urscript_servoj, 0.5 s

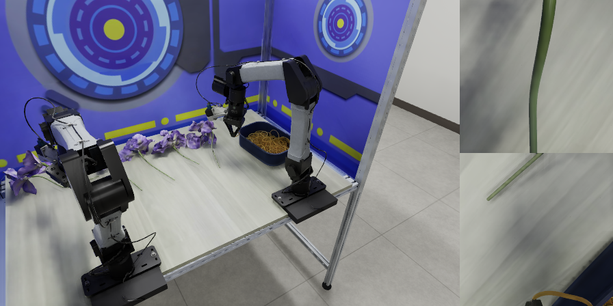R joints 17 94 76 -70 -3 -26, 285 -211 134, 3 6 -100, 69 -72 -2, 1. L joints 7 64 58 -65 -10 -25, 231 364 175, 31 20 -93, 55 -83 1, 2. Camera -581 316 765, 70 -41 -58, -51 -86 0
servoj([0.3037, 1.6325, 1.3293, -1.2136, -0.0514, -0.4521]) # right
rq_move(253) # right
servoj([0.1136, 1.1167, 1.0186, -1.1272, -0.1672, -0.4442]) # left
rq_move(251) # left

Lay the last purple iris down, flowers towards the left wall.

servoj([0.5171, 1.6192, 1.3057, -1.1985, -0.0210, -0.2823]) # right
rq_move(255) # right
servoj([0.1267, 1.1610, 0.9856, -1.1074, -0.2374, -0.6578]) # left
rq_move(255) # left
